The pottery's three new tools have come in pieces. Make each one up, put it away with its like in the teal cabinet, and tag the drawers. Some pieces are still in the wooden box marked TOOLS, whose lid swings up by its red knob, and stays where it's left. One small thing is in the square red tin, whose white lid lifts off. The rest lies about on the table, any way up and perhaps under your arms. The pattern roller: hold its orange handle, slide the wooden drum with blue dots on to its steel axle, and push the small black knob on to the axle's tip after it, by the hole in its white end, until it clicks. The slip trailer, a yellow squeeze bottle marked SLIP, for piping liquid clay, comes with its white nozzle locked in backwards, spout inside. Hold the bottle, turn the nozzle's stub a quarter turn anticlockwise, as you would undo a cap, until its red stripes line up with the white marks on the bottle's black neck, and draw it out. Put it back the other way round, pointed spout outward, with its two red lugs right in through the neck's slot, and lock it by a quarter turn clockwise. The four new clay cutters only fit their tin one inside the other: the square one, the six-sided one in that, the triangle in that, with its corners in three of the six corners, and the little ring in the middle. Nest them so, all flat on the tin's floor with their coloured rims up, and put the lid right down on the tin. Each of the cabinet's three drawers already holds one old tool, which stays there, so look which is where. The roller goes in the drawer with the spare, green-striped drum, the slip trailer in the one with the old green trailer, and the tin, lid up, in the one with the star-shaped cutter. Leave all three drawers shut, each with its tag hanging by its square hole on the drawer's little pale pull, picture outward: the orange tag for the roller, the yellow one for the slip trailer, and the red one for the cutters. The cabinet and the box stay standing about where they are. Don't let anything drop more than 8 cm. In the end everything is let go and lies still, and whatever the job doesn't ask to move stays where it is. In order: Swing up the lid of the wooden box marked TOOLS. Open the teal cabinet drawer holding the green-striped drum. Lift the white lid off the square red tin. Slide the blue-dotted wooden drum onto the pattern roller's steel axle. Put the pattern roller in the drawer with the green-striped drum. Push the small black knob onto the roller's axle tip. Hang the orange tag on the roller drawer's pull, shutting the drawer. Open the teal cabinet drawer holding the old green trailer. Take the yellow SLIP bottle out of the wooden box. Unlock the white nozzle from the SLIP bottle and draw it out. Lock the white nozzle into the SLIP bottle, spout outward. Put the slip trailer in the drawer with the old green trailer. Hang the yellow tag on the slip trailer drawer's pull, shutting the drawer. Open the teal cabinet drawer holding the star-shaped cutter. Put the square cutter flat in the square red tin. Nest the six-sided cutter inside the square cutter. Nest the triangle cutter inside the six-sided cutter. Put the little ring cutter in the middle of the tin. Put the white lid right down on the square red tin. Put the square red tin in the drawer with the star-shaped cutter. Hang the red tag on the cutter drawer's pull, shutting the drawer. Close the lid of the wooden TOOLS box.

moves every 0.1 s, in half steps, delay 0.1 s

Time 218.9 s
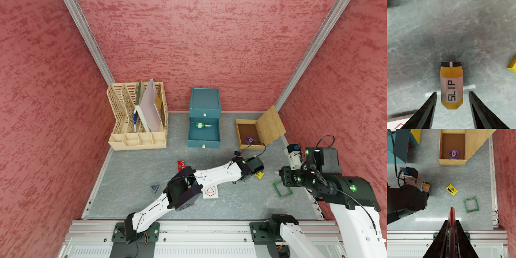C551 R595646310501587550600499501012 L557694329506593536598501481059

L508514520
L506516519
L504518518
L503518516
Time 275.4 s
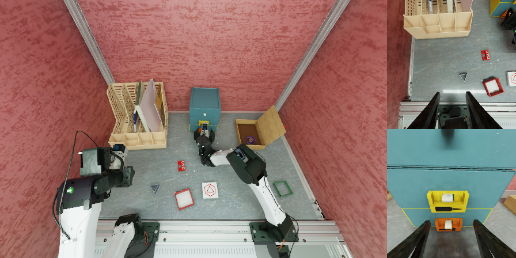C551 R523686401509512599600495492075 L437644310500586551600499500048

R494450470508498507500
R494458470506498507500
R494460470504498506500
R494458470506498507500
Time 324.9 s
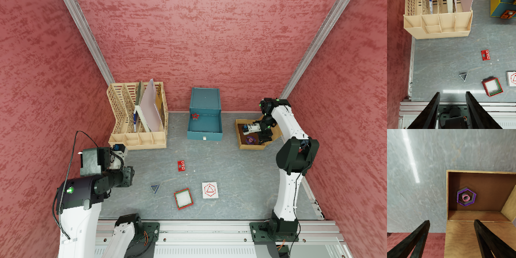C551 R598676377500600501498499600078 L437644310500586551600499500048

R512534530496506499500
R511524523498506499500
R508520518498506499500
R506518513496506499500
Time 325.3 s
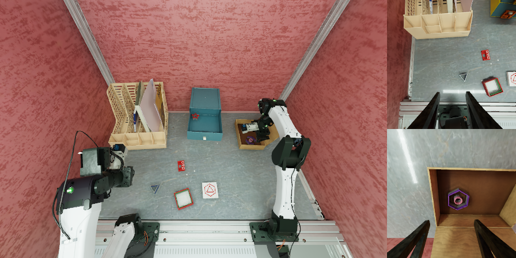C551 R600682383500600501499499600078 L437644310500586551600499500048

R506518513496506499500
R505516508496506499500
R505516504496506499500
R507516505496506499500
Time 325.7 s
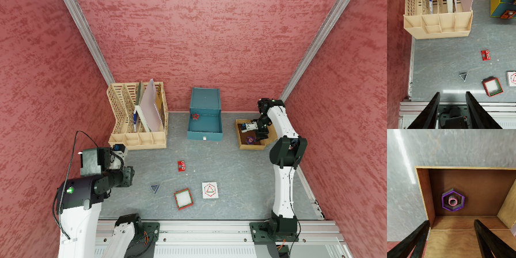C551 R600684386500600502500498600078 L437644310500586551600499500048

R506516507496506499500
R505514504496506499500
R503510497494504498500
R503506492494504500500
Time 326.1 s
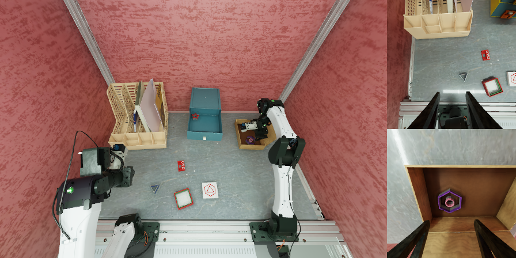C551 R601685388500600503501497600078 L437644310500586551600499500048

R503504492494504498500
R503506492494504498500
R503508492494504498500
R504508495
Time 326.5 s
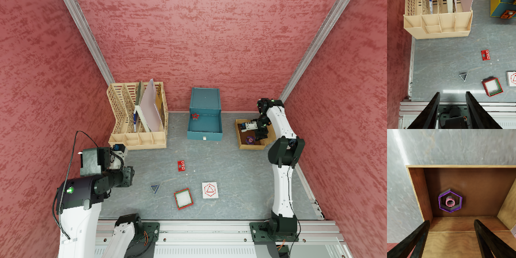C551 R601685388500600502502498600078 L437644310500586551600499500048

R503504497
hold
hold
hold
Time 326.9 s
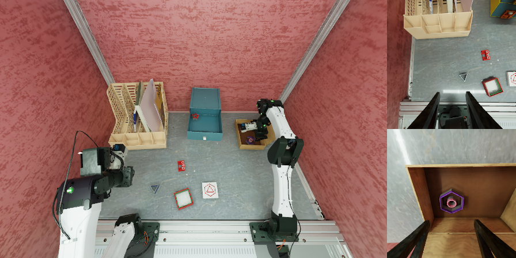C551 R601686387500600500503500600078 L437644310500586551600499500048

hold
hold
hold
R495520507502500501500
R494534511504500501500
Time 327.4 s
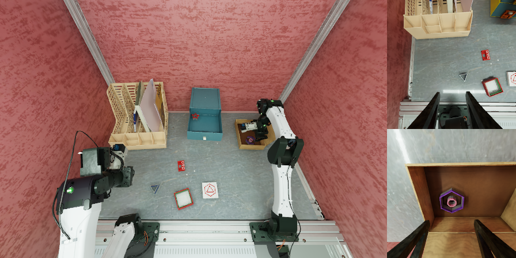C551 R601686387501600500503500600078 L437644310500586551600499500048

R491544514506502500500
R492526521511502500500
R493504525517500500500
R491488524517500500500
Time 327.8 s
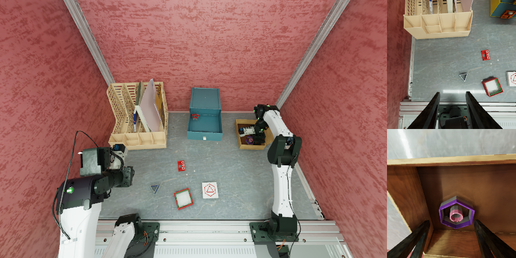C551 R602697386500600495505505600078 L437644310500586551600499500048

R491490514513500500500
R489484513513498500500
R488484510510498502500
R486482510510498502500
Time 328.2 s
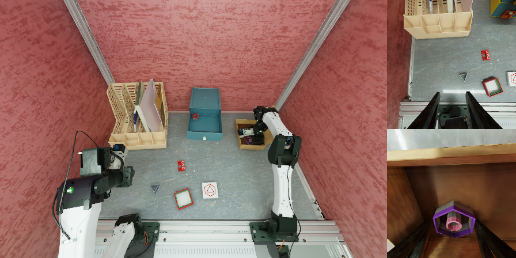C551 R602700386501600496505504600078 L437644310500586551600499500048

R484484509510498502500
R485484507508498501500
R485482507508498501500
R485482507508496501500
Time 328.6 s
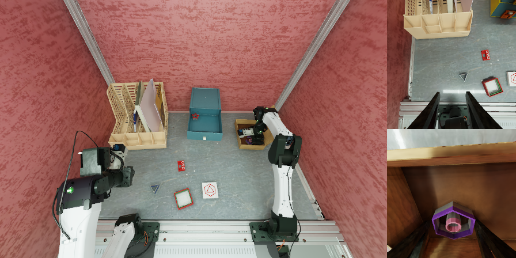C551 R602700386501600497506503600078 L437644310500586551600499500048

R485482507508496501500
R485482507508496501500
R485482507506496500500
R487482506506496502500
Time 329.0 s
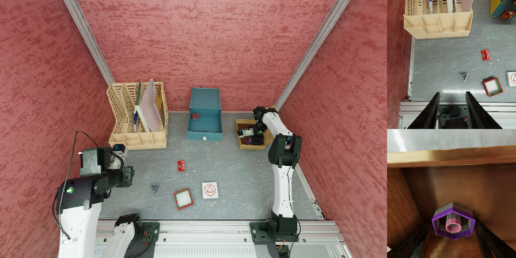C551 R601700386501600498505502600078 L437644310500586551600499500048

R492482505506498502500
R501484504
R503486503
R502494501
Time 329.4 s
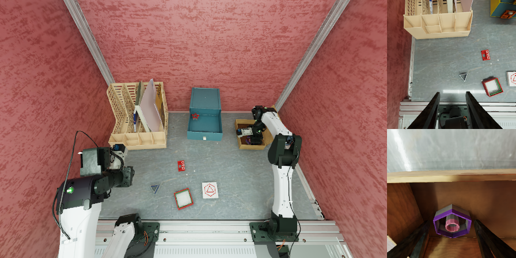C551 R599699387501600500504500600078 L437644310500586551600499500048

hold
R501504498
R501504498
hold
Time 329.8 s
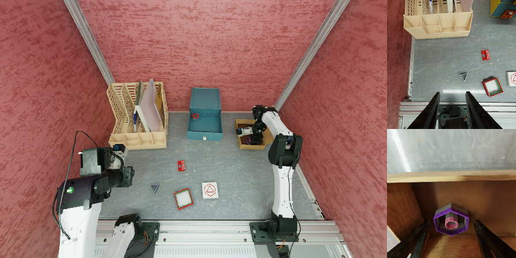C551 R599698387500600501504499600078 L437644310500586551600499500048

hold
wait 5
R500502500498500499460
R500502500498500499460
R500502500500500500460
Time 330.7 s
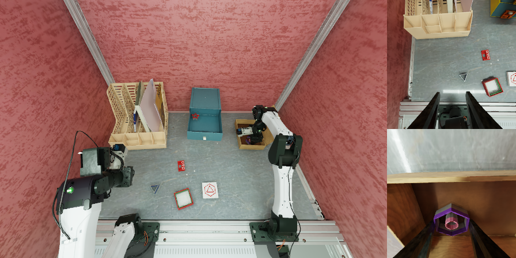C551 R599698387500600501504499600056 L437644310500586551600499500048

R502502501500500500460
R500502500498500499460
R500502500500500500460
hold
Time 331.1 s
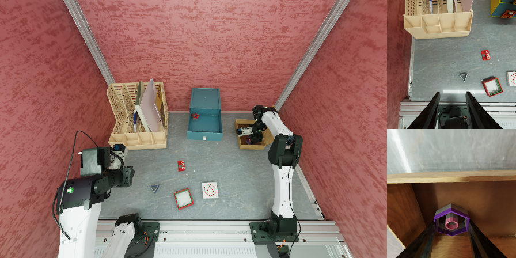C551 R599698387500600501504499600054 L437644310500586551600499500048

R503504499
R500504500
R500504500
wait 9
R500480494496500499490
R500458489
R501428498506500500490
